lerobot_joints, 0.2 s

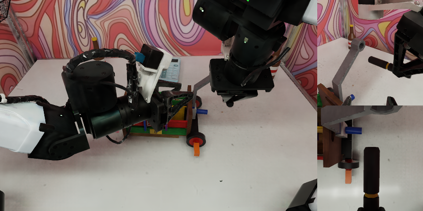R joints 42 73 76 -79 16 43, 210 -176 205, 34 -5 -94, -6 -100 3, 13. L joints -62 81 35 42 -3 -2, 211 -73 221, 51 -86 -7, -86 -51 3, 35. Camera -127 -34 495, 74 2 -68, 0 -100 -3
{"right_j1.pos": 42.3, "right_j2.pos": 73.4, "right_j3.pos": 76.1, "right_j4.pos": -78.8, "right_j5.pos": 15.6, "right_j6.pos": 43.0, "right_grip.pos": 14, "left_j1.pos": -62.1, "left_j2.pos": 80.6, "left_j3.pos": 35.0, "left_j4.pos": 42.1, "left_j5.pos": -2.9, "left_j6.pos": -1.5, "left_grip.pos": 36}

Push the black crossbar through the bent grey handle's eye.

{"right_j1.pos": 40.7, "right_j2.pos": 73.0, "right_j3.pos": 78.5, "right_j4.pos": -77.8, "right_j5.pos": 17.0, "right_j6.pos": 43.1, "right_grip.pos": 0, "left_j1.pos": -61.0, "left_j2.pos": 81.7, "left_j3.pos": 37.0, "left_j4.pos": 41.1, "left_j5.pos": -1.4, "left_j6.pos": 0.6, "left_grip.pos": 38}
